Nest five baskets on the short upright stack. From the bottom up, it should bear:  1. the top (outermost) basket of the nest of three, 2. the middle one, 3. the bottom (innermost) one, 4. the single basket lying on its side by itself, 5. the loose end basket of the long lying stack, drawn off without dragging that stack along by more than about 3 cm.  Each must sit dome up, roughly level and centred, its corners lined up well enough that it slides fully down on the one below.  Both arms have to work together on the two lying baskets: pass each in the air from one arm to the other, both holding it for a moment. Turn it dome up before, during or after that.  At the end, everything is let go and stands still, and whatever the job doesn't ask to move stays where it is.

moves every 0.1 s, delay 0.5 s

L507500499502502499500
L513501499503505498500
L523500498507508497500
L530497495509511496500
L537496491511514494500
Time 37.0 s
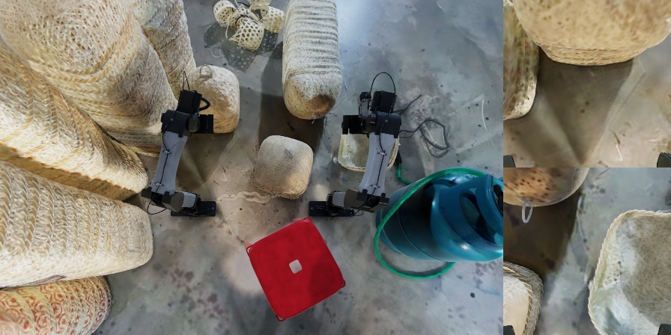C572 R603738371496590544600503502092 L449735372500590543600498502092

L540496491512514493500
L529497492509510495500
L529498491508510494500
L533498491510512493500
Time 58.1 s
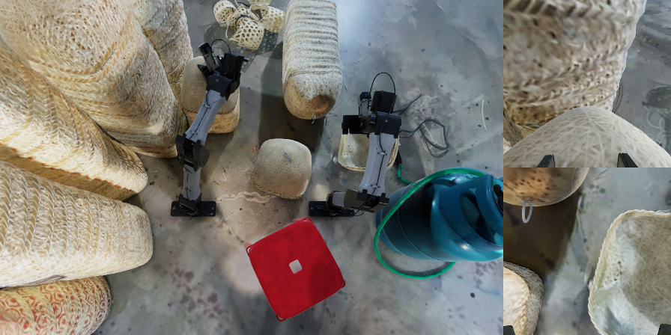C572 R603738371496590544600503502092 L453720430436532570572495569042

L501507500496501503490
L500505500496501503490
L500505500496501503490
L500505500496501503490
L500505500496501503490
L500505500496501503490
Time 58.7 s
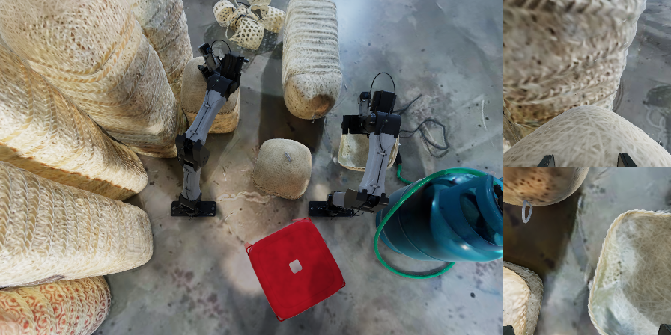C572 R603738371496590544600503502092 L453720430436532570572495569042

L501504500497501503490
L501504500497501502490
L500504500497501502490
L501502500498501502490
L501502500498501502490
L500503500497501502526
L500502500497501502526
L500502500498501502523
L501498502
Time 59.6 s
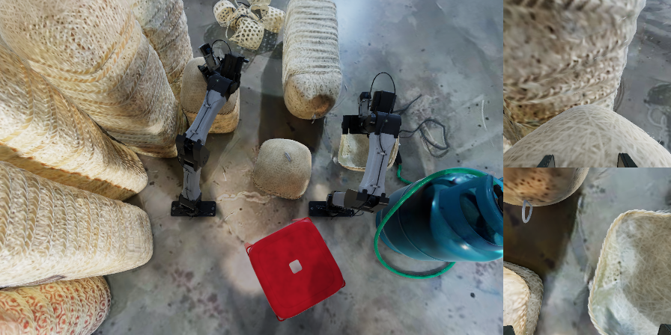C572 R603738371496590544600503502092 L453721430436533569572496569042

L501497502503500498500
L501494501504499497500
L505488497506499496526
L510481492507499496526
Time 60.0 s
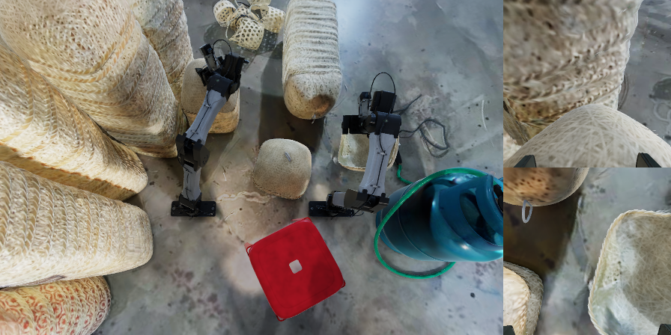C572 R603738371496590544600503502092 L453722429435534568573502568066

L517469486510499495513
L522457481514499494500
L529453477515506492500
L530454475513512492500
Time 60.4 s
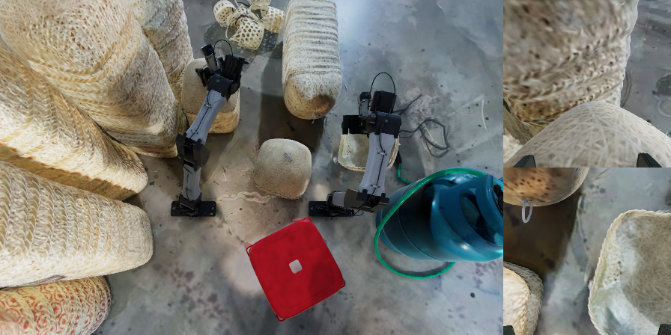C572 R603738371496590544600503502092 L453723429435534568574506568073

L530461470509517493500
L532464465507521493500
L526471471506517494500
L529482473503518494500
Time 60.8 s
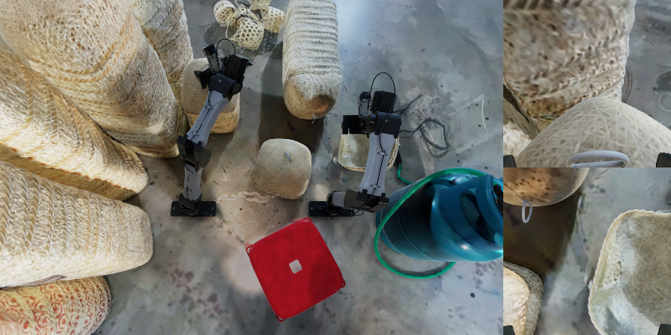C572 R603738371496590544600503502092 L455720426435535568574508567091

L533491474502520495500
L530493477503518494500
L531491473503519494500
L531491470504520493500
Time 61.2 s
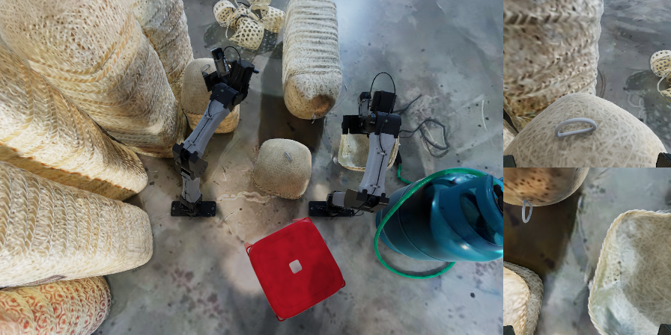C572 R603738371496590544600503502092 L465713419447532578583501556091

L529491473504518493500
L530492471503519494500
L531495470503519494500
L529495472503518493500
